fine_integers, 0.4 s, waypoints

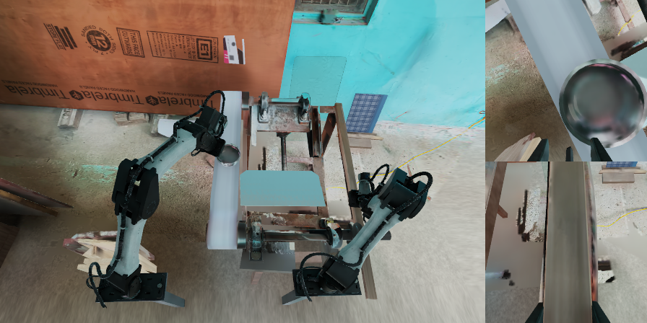R 365 -541 733, 67 -5 -74, -8 -100 -1, 34. L 472 52 948, 38 -20 -90, -48 -88 -1, 34. Camera -104 -21 1804, 51 -3 -86, -3 -100 2
36547,-54147,73298,29142,-1291,11190,3391,47248,5238,94841,28729,-7319,6590,3374

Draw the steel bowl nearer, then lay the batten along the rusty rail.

36357,-54345,73213,29100,-1460,10998,5596,47614,5182,94113,28667,-7333,6593,3426
